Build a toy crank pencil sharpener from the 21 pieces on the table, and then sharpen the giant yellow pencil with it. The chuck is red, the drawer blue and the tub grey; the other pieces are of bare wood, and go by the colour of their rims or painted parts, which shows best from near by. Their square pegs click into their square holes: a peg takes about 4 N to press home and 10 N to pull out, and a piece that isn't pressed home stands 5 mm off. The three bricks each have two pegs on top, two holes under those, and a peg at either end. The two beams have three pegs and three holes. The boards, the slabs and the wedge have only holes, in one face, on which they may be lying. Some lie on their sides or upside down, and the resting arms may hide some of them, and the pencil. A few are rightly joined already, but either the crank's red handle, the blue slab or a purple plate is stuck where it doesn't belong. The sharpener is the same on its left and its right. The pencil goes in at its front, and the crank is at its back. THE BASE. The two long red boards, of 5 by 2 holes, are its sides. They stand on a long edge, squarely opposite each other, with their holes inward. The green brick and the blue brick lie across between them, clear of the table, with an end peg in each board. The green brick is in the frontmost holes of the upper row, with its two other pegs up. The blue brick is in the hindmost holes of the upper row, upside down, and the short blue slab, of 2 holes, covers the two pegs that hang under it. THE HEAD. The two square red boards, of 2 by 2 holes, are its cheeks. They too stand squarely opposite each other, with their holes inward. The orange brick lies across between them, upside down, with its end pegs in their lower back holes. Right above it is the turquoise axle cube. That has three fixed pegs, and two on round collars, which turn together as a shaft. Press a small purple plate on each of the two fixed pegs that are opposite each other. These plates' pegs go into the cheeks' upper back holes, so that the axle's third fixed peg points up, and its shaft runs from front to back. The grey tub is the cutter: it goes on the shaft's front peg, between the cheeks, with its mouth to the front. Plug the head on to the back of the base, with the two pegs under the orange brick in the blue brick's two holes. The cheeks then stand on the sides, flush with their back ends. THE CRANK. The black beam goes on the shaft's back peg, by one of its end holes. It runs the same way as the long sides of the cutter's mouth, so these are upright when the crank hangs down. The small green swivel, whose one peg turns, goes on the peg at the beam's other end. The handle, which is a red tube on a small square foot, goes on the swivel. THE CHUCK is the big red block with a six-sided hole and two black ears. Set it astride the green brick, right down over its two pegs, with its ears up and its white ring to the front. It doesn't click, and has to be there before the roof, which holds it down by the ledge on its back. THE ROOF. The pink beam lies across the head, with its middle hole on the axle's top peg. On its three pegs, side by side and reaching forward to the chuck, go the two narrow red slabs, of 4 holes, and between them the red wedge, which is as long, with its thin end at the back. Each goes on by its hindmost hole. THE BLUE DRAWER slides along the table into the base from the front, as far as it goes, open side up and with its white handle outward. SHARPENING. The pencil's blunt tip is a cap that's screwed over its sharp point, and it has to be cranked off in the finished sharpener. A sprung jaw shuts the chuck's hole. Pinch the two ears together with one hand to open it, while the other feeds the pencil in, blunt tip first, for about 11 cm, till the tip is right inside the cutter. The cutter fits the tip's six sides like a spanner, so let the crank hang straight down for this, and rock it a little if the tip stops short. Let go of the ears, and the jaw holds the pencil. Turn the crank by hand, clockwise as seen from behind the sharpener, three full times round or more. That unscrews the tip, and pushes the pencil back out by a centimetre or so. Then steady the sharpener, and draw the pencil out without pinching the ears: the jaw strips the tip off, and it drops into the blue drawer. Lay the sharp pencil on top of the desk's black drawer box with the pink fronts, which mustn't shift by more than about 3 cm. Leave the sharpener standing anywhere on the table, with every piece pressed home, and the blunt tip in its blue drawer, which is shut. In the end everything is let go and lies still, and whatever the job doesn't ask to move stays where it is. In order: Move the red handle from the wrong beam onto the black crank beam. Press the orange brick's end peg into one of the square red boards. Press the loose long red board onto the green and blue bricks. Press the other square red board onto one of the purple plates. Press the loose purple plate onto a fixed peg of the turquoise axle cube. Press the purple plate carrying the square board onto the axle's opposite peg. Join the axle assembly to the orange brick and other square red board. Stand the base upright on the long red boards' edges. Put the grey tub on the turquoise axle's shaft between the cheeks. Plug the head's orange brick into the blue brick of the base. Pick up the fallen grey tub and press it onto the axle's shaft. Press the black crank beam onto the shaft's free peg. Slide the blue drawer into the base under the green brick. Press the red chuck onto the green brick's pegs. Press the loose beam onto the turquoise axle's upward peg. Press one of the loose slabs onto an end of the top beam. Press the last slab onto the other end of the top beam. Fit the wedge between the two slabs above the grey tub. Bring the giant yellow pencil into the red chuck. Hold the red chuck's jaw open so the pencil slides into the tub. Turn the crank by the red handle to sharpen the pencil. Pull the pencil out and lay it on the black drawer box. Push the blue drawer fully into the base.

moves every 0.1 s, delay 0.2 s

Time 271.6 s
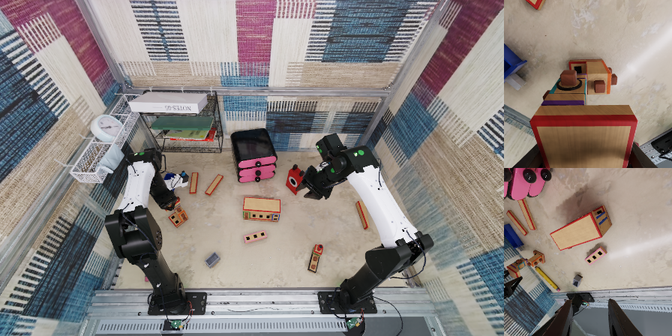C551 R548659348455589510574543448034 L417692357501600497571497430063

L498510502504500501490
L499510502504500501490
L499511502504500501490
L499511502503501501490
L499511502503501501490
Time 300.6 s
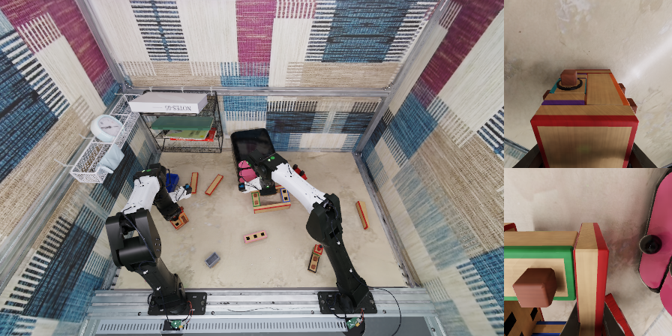C551 R518702377508597522490479597015 L418707354501600500572499430063

R504514478486507502490
R504512482490504501490
R503513485493502500490
R503508489495500500490
R502501493
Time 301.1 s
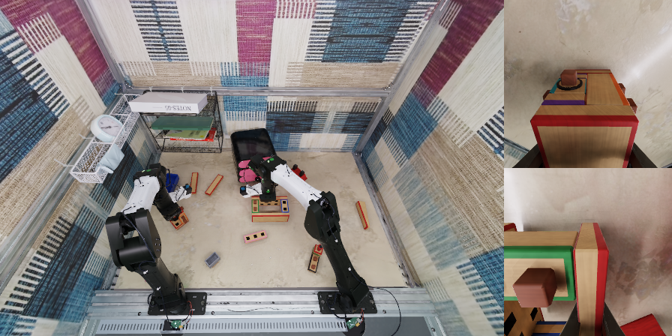C551 R519710371505600503501497600015 L418707354501600500572499430063

R501496494
R502495494
R503495493
R503495493
R503495493
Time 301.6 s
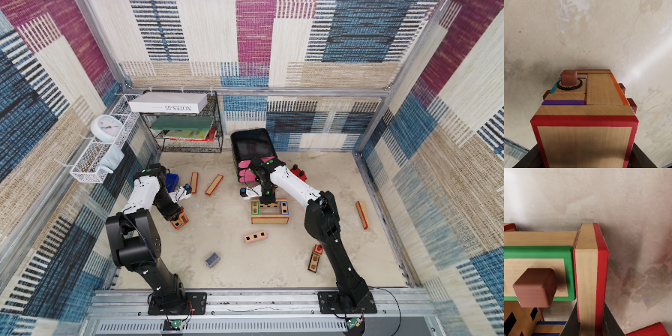C551 R519713371504600502502498600015 L418707354501600500572499430063

R503495493
R503495493
R503495493
R503495493
R503495493
R503495493
R504495494
R503495495
R503495496
R503495496
R503498497
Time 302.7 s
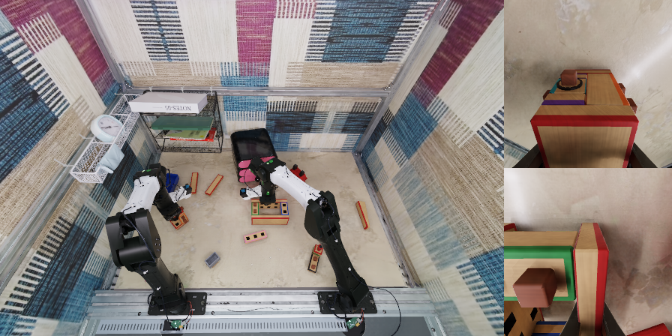C551 R519713370504600500502500600015 L418707354501600500572499430063

R503500497
R503502497
R502503498
R500503499
R500502500
R500502501
